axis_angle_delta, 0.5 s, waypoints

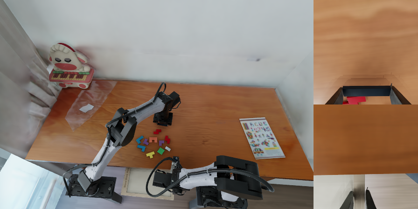R 65 -84 -25, 23 -1 -97, -2 -100 1, 14. L 365 -13 29, 2 -2 -100, -12 -99 1, 59. Camera -102 -1 906, 57 3 -82, 7 -100 1

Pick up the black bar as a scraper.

right position: 0.6 0.0 -0.1; rotation: -0.33 -0.69 0.65 1.4; gripper: 0.0
left position: -0.9 0.1 -2.2; rotation: 0.58 0.78 -0.24 2.9; gripper: 4.5
